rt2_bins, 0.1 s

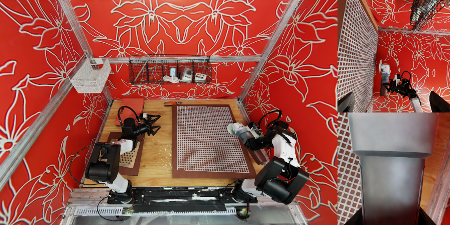R 247 -418 124, 38 12 -92, 27 -96 -1, 55. L 364 129 192, 49 -87 -7, 8 -3 100, 94. Camera -136 63 872, 65 1 -76, 0 -100 -1

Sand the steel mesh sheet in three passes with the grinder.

0 129 126 119 129 126 129 219 128 128 128 128 128 128 5
